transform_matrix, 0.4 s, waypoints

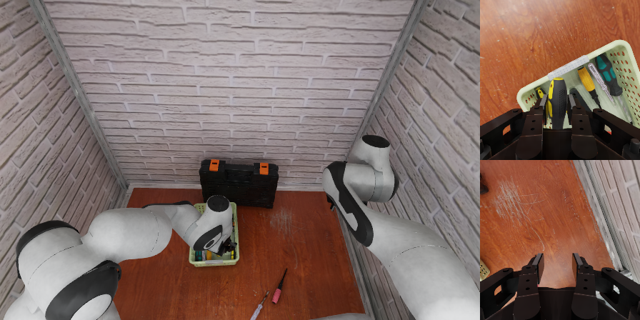R 390 -414 375, -1 -1 -100, -42 -91 1, 36. L 336 17 151, 1 1 -100, 39 92 1, 22. Camera -121 -52 1157, 69 0 -73, 2 -100 1
right matrix: 0.909 -0.417 -0.007 0.390 -0.417 -0.909 -0.005 -0.414 -0.004 0.007 -1.000 0.375; gripper: 0.036
left matrix: -0.920 0.391 0.007 0.336 0.392 0.920 0.012 0.017 -0.002 0.013 -1.000 0.151; gripper: 0.022

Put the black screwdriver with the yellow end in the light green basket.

right matrix: 0.909 -0.417 -0.006 0.390 -0.417 -0.909 -0.004 -0.414 -0.004 0.007 -1.000 0.375
left matrix: -0.900 0.436 0.000 0.363 0.436 0.900 0.001 0.033 0.001 0.000 -1.000 0.115; gripper: 0.000
